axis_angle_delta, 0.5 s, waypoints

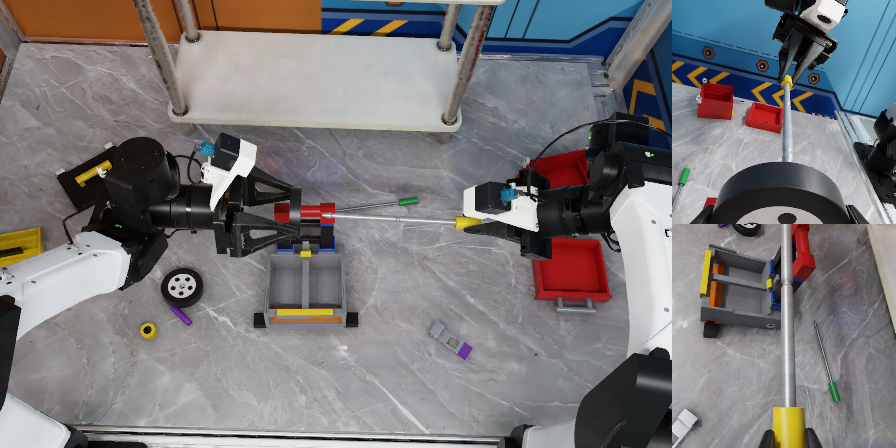R 294 -226 209, 18 74 -65, 97 -2 25, 16. L 299 12 213, 1 -100 -5, -97 -2 24, 64. Camera -43 -40 890, 43 -1 -90, 2 -100 2

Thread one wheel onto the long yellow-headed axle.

right position: 0.0 -0.1 0.0; rotation: -0.56 -0.31 -0.77 0.6; gripper: 0.1
left position: -0.1 0.0 0.3; rotation: -0.59 -0.43 -0.69 0.9; gripper: 5.1
